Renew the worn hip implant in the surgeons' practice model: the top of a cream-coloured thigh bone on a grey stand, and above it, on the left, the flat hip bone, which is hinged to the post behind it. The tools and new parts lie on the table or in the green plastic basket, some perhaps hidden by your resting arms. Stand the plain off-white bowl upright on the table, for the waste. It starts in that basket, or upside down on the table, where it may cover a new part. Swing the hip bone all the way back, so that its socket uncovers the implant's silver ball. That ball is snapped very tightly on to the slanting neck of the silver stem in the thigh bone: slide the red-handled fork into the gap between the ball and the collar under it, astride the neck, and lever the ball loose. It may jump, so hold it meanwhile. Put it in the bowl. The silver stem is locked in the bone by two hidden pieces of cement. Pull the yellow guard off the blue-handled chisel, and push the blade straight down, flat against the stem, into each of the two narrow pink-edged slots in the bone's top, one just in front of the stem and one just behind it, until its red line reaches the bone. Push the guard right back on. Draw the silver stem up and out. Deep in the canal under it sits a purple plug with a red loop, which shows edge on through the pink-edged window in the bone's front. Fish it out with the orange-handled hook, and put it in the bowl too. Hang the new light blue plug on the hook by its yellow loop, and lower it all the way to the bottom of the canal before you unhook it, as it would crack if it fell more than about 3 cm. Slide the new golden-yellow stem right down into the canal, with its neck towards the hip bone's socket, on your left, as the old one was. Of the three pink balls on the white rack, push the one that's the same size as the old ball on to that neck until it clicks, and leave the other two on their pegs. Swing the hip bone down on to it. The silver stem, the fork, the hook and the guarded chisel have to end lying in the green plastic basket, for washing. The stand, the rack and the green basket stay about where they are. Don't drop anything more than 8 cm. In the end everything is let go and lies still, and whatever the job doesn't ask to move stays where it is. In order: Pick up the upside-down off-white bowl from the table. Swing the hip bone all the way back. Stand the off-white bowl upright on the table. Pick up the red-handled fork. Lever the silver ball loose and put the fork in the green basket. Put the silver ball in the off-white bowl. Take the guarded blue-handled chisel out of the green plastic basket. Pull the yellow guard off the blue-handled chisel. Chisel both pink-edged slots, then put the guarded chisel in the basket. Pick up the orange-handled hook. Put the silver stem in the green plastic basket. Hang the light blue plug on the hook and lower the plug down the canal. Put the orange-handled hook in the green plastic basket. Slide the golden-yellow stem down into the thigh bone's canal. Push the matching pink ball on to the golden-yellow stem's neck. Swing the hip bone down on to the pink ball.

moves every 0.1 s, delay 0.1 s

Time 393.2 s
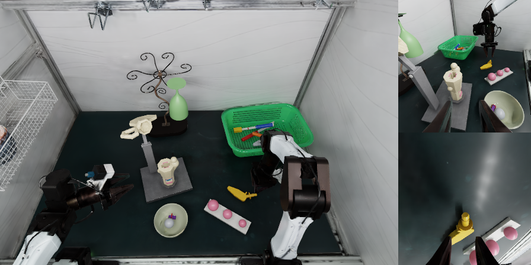C549 R556705357482597483510484402032 L446665342584520550550505414038

R501500497
R501501498
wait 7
R500506500500499500506
R500511501501498501506
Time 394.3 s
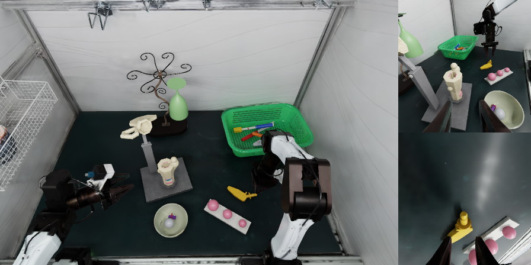C549 R556705357481597482510484402033 L446665342584520550550505414038

R500518500
R500521501
R500521503501498501500
R500517505
